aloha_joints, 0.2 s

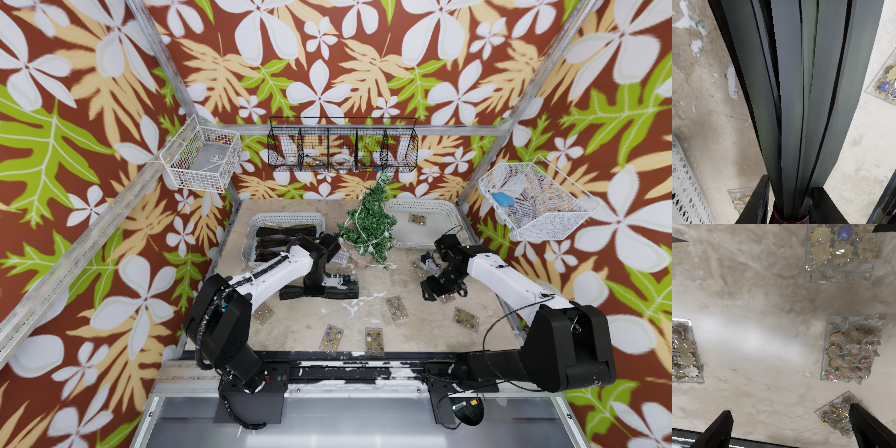R joints 5 84 55 -61 0 -14, 234 -281 77, -1 0 -100, 34 -94 0, 85. L joints -36 96 70 -64 0 53, 238 132 89, 0 1 -100, -100 0 0, 23. Camera -47 67 800, 63 0 -78, 0 -100 0
[-0.620, 1.680, 1.219, -1.109, 0.000, 0.918, 0.25, 0.089, 1.463, 0.960, -1.066, 0.001, -0.245, 0.94]

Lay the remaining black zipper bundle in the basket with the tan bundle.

[-0.623, 1.665, 1.234, -1.141, -0.009, 0.934, 0.00, 0.089, 1.463, 0.960, -1.066, 0.001, -0.245, 0.94]
